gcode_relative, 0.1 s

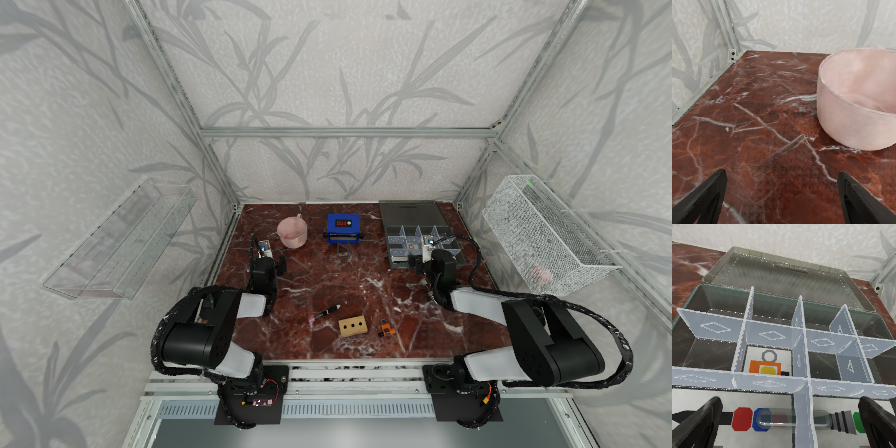R 390 -279 88, 88 -10 -45, 0 -98 22, 93. L 383 320 78, 90 24 -37, 23 -97 -7, 79. Camera -45 55 798, 63 1 -77, 0 -100 -1

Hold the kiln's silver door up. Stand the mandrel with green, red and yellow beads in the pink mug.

T1 G91 G1 X9.3 Y17.7 Z13.6 A-0.5 B1.8 C5.8 S53.0
T2 G91 G1 X-1.3 Y-28.2 Z-1.9 A-0.4 B0.9 C-1.9 S38.2
